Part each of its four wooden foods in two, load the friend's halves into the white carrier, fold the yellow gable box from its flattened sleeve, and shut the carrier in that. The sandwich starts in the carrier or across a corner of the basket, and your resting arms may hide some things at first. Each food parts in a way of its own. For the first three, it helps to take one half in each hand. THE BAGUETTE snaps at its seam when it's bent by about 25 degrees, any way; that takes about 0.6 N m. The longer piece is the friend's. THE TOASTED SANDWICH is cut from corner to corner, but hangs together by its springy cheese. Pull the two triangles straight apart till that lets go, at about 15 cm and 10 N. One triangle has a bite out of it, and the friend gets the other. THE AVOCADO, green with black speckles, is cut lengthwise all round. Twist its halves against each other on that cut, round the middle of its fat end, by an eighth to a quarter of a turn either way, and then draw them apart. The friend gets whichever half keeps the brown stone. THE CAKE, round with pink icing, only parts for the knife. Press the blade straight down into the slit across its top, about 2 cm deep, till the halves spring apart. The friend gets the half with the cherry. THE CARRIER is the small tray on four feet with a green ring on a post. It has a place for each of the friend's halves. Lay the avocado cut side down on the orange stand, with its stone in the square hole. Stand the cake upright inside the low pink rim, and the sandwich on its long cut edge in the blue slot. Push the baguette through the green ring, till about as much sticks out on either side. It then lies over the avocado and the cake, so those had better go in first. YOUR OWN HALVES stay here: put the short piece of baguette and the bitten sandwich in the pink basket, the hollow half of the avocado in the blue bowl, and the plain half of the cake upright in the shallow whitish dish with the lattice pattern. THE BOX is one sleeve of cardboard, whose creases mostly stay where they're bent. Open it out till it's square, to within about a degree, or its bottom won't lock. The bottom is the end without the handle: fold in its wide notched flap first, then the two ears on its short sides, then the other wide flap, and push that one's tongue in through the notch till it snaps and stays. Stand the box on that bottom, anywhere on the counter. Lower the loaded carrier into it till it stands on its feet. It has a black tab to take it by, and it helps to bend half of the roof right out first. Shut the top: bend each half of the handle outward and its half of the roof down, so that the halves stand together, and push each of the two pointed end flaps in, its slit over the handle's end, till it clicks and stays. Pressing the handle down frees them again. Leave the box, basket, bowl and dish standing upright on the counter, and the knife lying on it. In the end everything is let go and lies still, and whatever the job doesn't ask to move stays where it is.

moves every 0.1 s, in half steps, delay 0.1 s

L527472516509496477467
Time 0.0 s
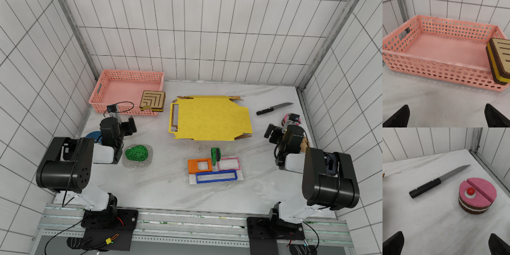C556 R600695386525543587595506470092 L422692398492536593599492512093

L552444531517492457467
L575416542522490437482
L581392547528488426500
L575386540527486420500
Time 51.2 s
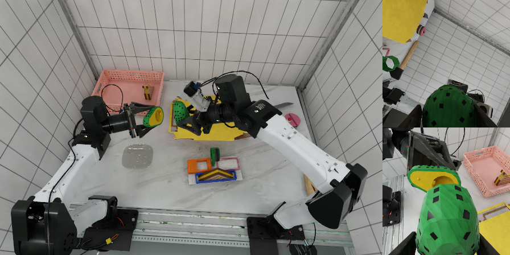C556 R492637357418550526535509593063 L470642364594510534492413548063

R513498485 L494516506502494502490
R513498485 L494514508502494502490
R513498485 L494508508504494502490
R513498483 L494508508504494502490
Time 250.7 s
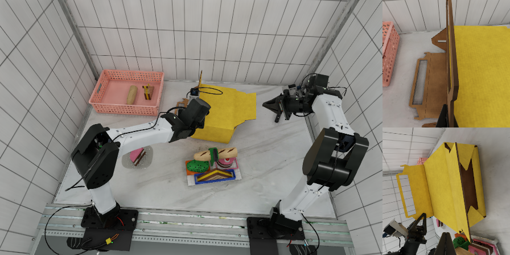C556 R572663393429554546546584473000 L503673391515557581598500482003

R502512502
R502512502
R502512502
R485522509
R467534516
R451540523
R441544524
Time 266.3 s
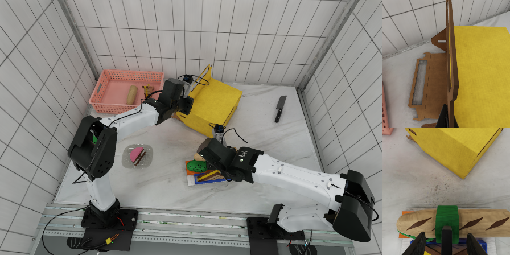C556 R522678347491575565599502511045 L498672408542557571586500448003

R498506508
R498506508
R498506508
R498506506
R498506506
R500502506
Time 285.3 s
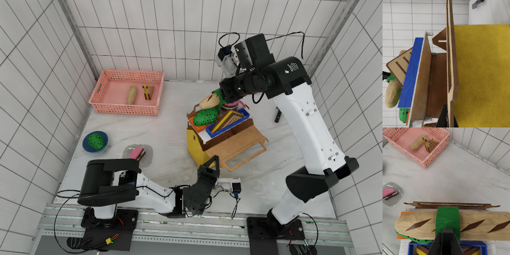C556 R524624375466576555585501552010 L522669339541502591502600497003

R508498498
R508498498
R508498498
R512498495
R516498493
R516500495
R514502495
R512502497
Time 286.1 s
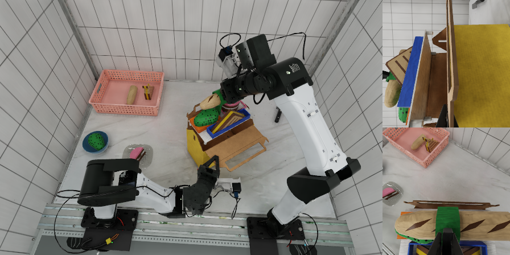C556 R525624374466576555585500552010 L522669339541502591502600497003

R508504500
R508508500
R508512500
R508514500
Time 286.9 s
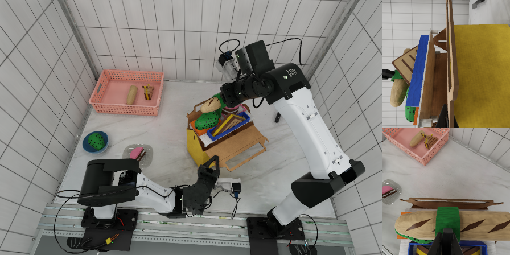C556 R525629374466577555585500553010 L522669339541502591502600497003

R506510502
R506510502
R506510502
R506512502
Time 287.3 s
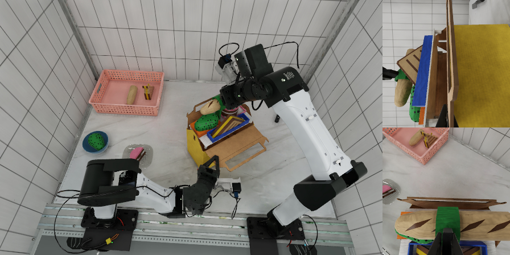C556 R525631374466576555585500553010 L522669339541502591502600497003

R506510502
R506510500
R506510502
R506510500
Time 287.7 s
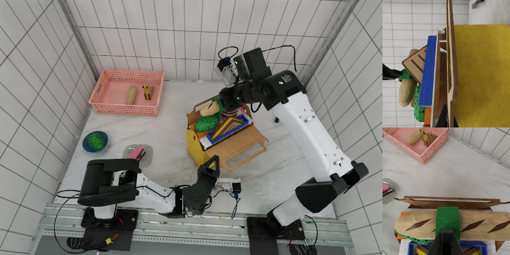C556 R525634374466576555585500553010 L522669339541502591502600497003

R506510500
R506512500
R506512500
R506512500
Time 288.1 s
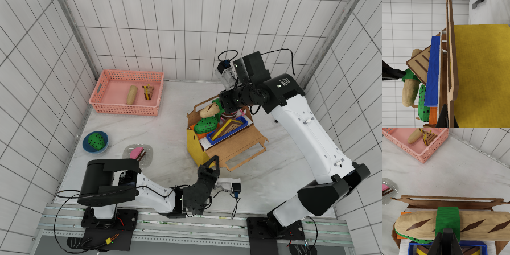C556 R525636374466576555585500553010 L522669339541502591502600497003

R506512502
R506510500
R506510500
R506512500
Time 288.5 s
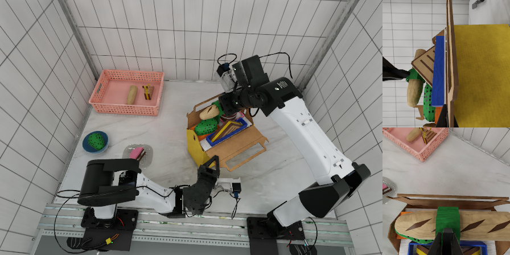C556 R525639374466576555585500553010 L522669339541502591502600497003

R506510500
R506514502
R504522504
R500500500500500500491
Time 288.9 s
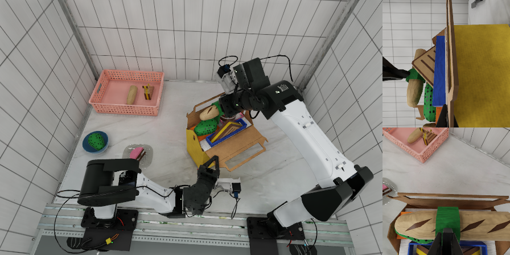C556 R525639374465575556585501553010 L522670339541502591501600497003

hold
hold
R504500502
R504496506
R503492510
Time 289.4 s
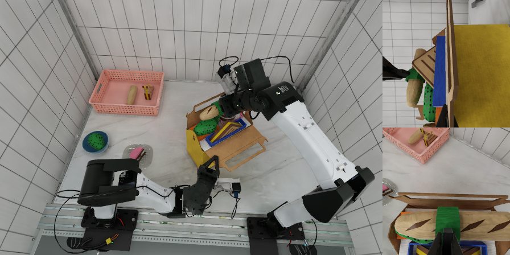C556 R525639374464574556585501553010 L522670339541502591501600497003

R503492510
R501492512
R503496514
R505500512
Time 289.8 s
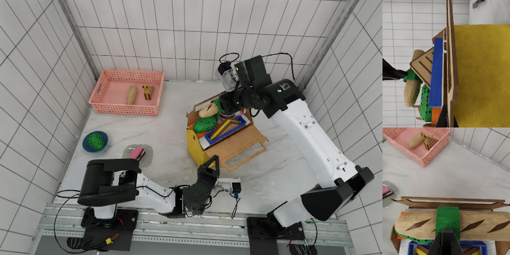C556 R525636374464573557585501553010 L522669339541502591502600497003

R505504510
R504508506
R504514504
R504520504
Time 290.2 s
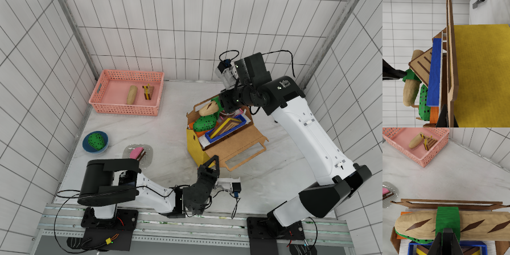C556 R525635375464574557585501553010 L522669339541502591502600497003

R504522504
R504528506
R504532506
R502528506
R502524506
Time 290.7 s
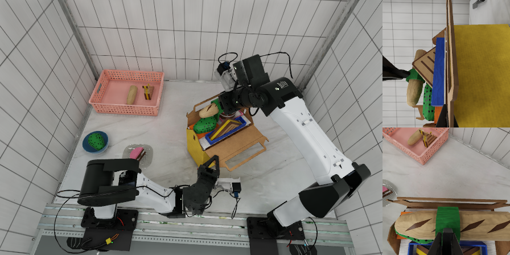C556 R525638375465575556585501552010 L522669339541502591502600497003

R502518504
R504514504
R504514502
R506512500
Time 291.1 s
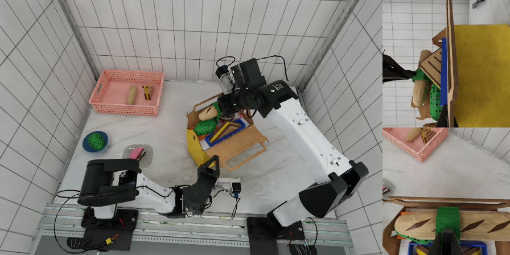C556 R524642376465576555585501552010 L522669339541502591502600497003

R506508500
R506508500
R506508500506498502491
R506506500506498502491
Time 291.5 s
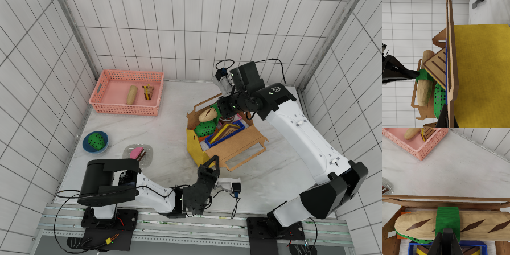C556 R524645376465576555585501552010 L522669339541502591502600497003

R506508500
R504508502
R504506502
R506502500
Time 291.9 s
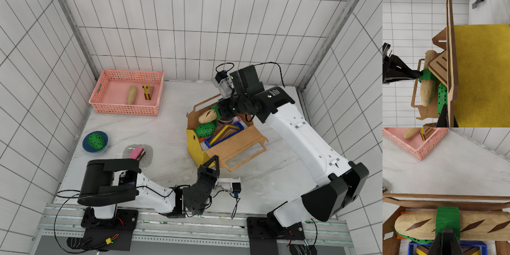C556 R524647376465576555585501552010 L522669339541502591502600497003

R506498500
R506494500
R506494500
R506494500
R506494500
R506494500
R506494500
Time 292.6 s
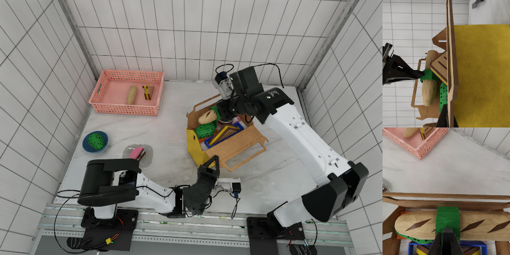C556 R525648376465576555585501552010 L522669339541502591502600497003

R504494500
R502496500
hold
hold
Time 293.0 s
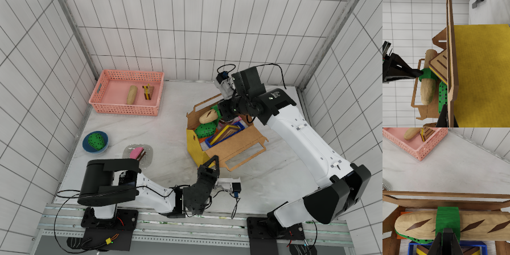C556 R525647376465575556585501553010 L522669339541502591502600497003

hold
R500524500
R500548502500502500491
R500568502
R500572504498502498491
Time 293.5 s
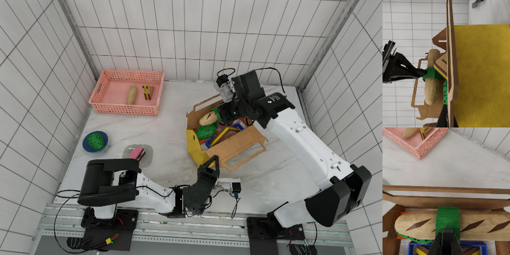C556 R526652375465575556585500553010 L522669339541502591502600497003

R498566508
R498558508502504500491
R498556508 L500502500
R500552508 L500504500
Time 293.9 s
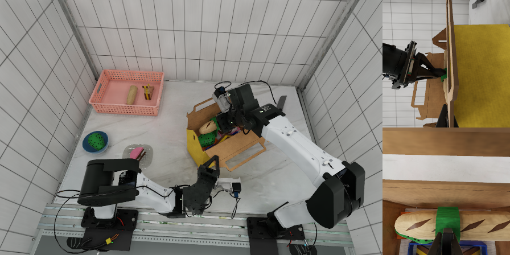C556 R526665375466577554585501553010 L522669339541502591502600497003

R498538508504504500491 L500506500
R498526508506504500491 L500508500
R498520508506504500491 L500512500
R500520508 L500514500
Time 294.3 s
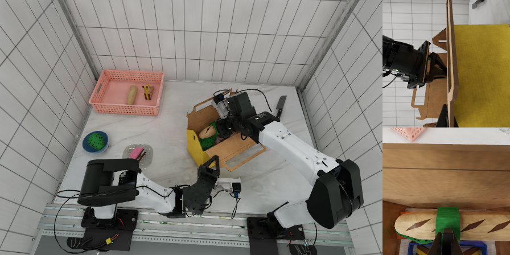C556 R526672375466576555585500553010 L522669339541502591502600497003

R502520504 L500516500
R500518504 L500520500
R500518504 L500520500
R500518504 L498520500
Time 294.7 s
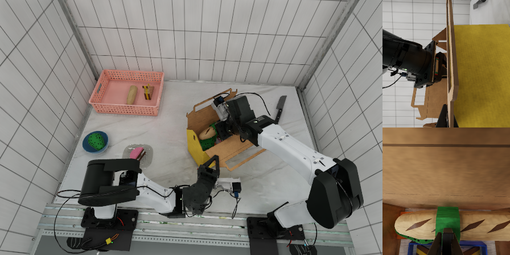C556 R526675375466576556585500552010 L522669339541501591503600497003

R500520504 L498516500
R500518504 L498516500
R500516502 L498514500
R502516500 L498512500
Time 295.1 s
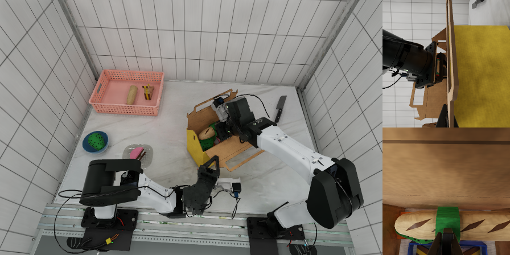C556 R526676376465574557585500552010 L522670339541502591502600497003

R502516498496502496491 L498510500
R504516498496502496491 L498510500
R504516498496502496491 L498510500
R504516498496502496491 L498510500
R502516498496502496491 L498510500
R502516498496502496491 L498510500
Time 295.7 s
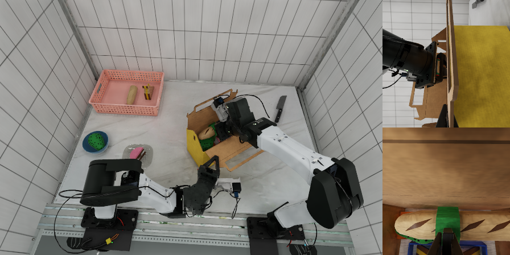C556 R526676376465574557585500552010 L522670339541502591503600497003

R502514498 L496508500
R500514498 L496508500
R500514498 L498508500
R502514498 L498506500
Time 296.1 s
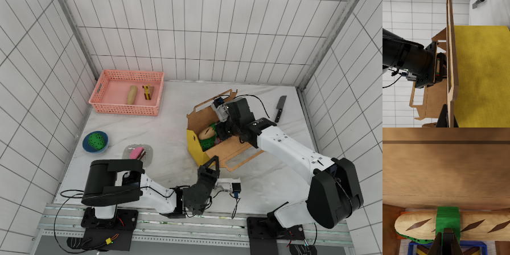C556 R526676376465574557585500552010 L522671339541501591503600497003

R502514498496502496491 L498508500
R502514498 L498506500
R502514498 L498506500
R502514498 L498506500
R502514498 L498506500
R502514498 L498508500
R502514498 L498506500
R502514498 L498506500
R502514498 L498506500
R502512498 L498506500
R502512498 L498506500
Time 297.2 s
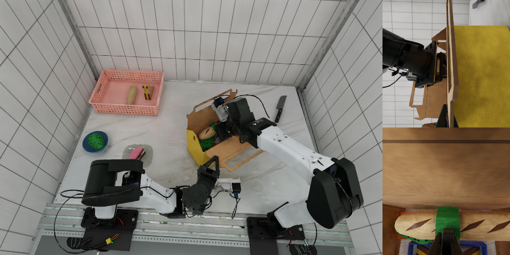C556 R526676376466574557586499552010 L522671339541501591503600497003

R502512498 L498506500
R502512498 L500506500
R502512498 L500506500
R502512498 L500504500
R502510498 L500504500
R502516498 L500504500
R502522498 L500504500
R502524498 L500504500
R502524498 L500504500
R502522498 L500504500
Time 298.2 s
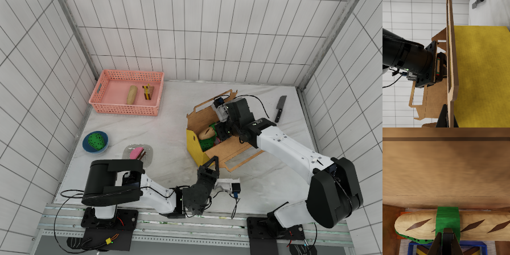C556 R526677376466574557586500551010 L522671339541501591503600497003

R502522498
R502522498
R502522498
R502522498
R502522498
R502520498
R502520496
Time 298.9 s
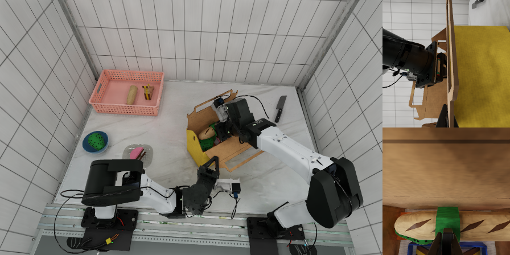C556 R526677377465574558586500551010 L522671339541501591503600497003

R504520496494500496491
R504518494494500496491
R506518494494500496491
R506518492494500496491
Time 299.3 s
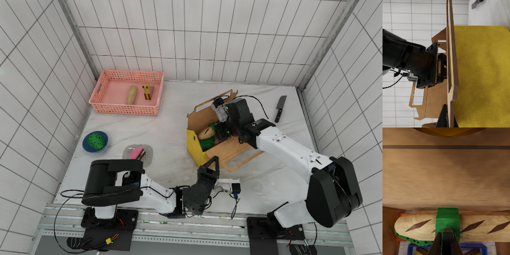C556 R525677377465573558586500551010 L522671339541501591502600497003

R506518492494500496526
R506518492494500496526
R508518492492500494521
R509518485490500495500
R511520481488500493500
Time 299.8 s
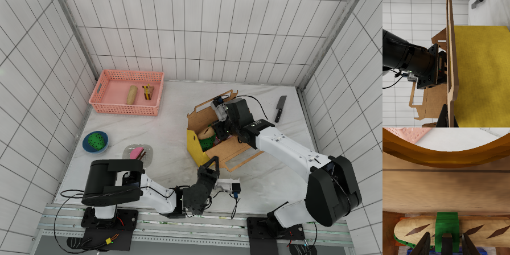C556 R525677378464571560586500551035 L522671339541502591502600497003

R511520479488500493500
R511520479488500493500
R516478471488500493500
R522436461488500493500
R527394452488500493500
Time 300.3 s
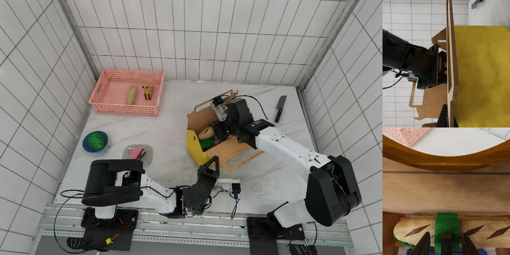C556 R525676378464572560586500551035 L522671339541502591502600497003

R531362448492500494500
R558380440480518507515 L500498500488500493498
R586420433467532520515 L500492502475500485498
R604458424454546531508 L498490502465500478498
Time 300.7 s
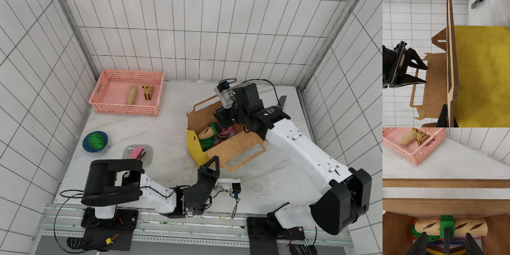C556 R527654377463568564587502549045 L522671339541503591503600495003

R603466418448552539500 L498488500460500476498
R586460407451550545500 L498488500458502474498
R578452401455550551500 L498488500456502475498
R570460392455552553500 L496488500456502473498
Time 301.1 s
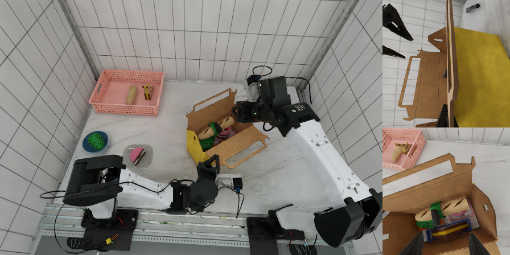C556 R543646372467570563594524522049 L522669339541515590514597478003

R563470388455552555500 L496488502454504473498
R551484385455550557500 L494490502454504473498
R545494383455550559500 L494490502454504473498
R535508382457550559500 L494490504454504473498
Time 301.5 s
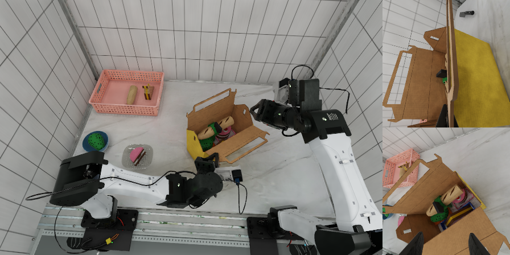C556 R555639363467569565587549492049 L522667340544527586525588459003

R527522382458550561500 L492490504454504471498
R515540385456550563500 L494494502465504478528
R509544391456550565500 L496496500477502485528
R497550410460544561500 L500496496488504493520
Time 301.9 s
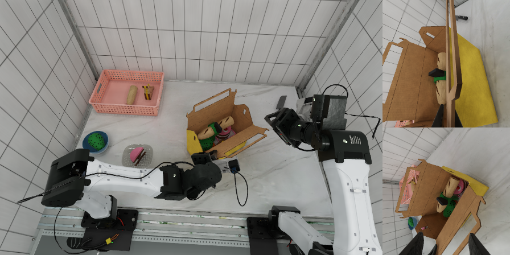C556 R563639351467565568564568466049 L521667341547538580535575444019

R489552425463538556500 L504484494496504494500
R477552451468524542500 L495466476500506494500
R472546474476514528500 L483454459502506494500
R477528483483506517500 L471440446504504494500
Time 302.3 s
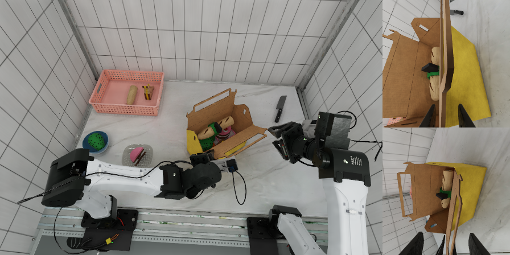C556 R563644344465564568540576449049 L520670340546543578534572440029

R487520485487504511500 L462432438504502492500
R497512480488504507500 L450442461511498515521
R499514478488504505500 L443454489519494541521
R498516474486502503500 L436452508526494559512
